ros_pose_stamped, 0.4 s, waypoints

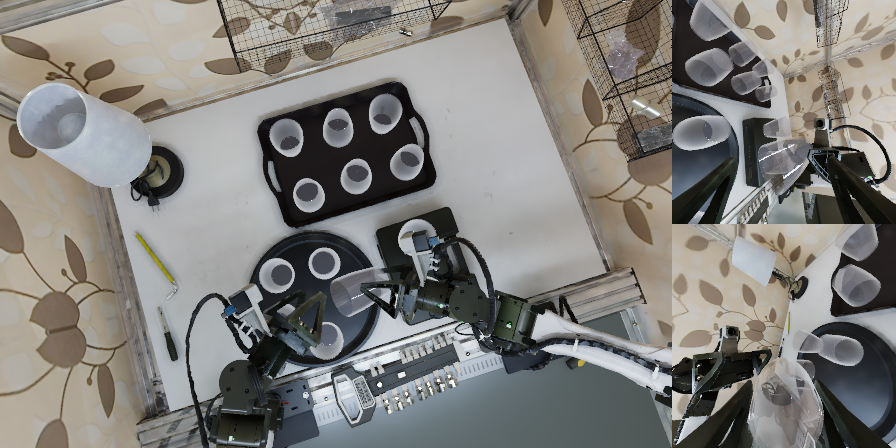R 212 5 230, 50 82 -29, 21 -44 -87, 64. L 218 129 253, 60 -76 -27, -13 -42 90, 95. Camera 254 64 974, 11 -3 -99, -29 -96 0
right_pose: {position: {x: 0.2123, y: 0.0054, z: 0.2304}, orientation: {x: -0.801, y: 0.050, z: -0.277, w: 0.528}}
right_gripper: {position: 0.0638}
left_pose: {position: {x: 0.2184, y: 0.1287, z: 0.2531}, orientation: {x: 0.787, y: 0.119, z: 0.301, w: 0.526}}
left_gripper: {position: 0.0946}

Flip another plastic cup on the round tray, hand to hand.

right_pose: {position: {x: 0.1898, y: 0.0218, z: 0.1862}, orientation: {x: -0.852, y: -0.212, z: -0.341, w: 0.336}}
right_gripper: {position: 0.0233}
left_pose: {position: {x: 0.2394, y: 0.1735, z: 0.1749}, orientation: {x: 0.889, y: -0.035, z: 0.376, w: 0.261}}
left_gripper: {position: 0.0945}
